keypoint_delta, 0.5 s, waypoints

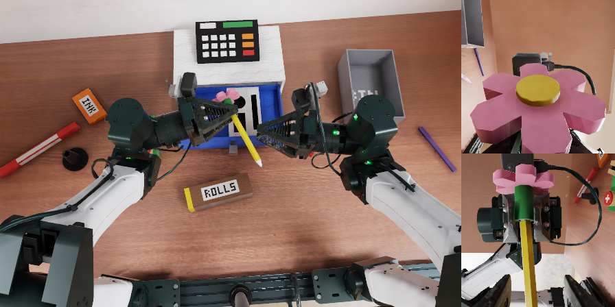R 63 532 225, -99 6 12, 6 100 4, 36. L -1 521 263, 96 -2 28, -1 -100 -4, 18. Camera 786, 0 95 32, 100 0 0

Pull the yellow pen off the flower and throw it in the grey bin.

R499505502502503512500494508 L500511504501523505500487502
